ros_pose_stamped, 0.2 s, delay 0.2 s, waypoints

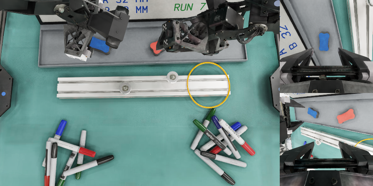R 79 -72 177, 10 54 -84, 13 -84 -52, 66. L 136 127 96, 6 -13 -99, -96 27 -9, 66. Camera -130 1 681, 20 0 -98, 0 -100 -1
right_pose: {position: {x: 0.0793, y: -0.0719, z: 0.1770}, orientation: {x: -0.958, y: -0.047, z: -0.067, w: 0.276}}
right_gripper: {position: 0.0660}
left_pose: {position: {x: 0.1364, y: 0.1268, z: 0.0960}, orientation: {x: 0.598, y: -0.798, z: 0.068, w: 0.016}}
left_gripper: {position: 0.0660}

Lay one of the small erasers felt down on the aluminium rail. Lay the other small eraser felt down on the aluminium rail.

right_pose: {position: {x: 0.1043, y: -0.0620, z: 0.1570}, orientation: {x: -0.972, y: 0.095, z: -0.031, w: 0.212}}
left_pose: {position: {x: 0.1484, y: 0.1287, z: 0.0940}, orientation: {x: 0.594, y: -0.803, z: 0.040, w: 0.008}}
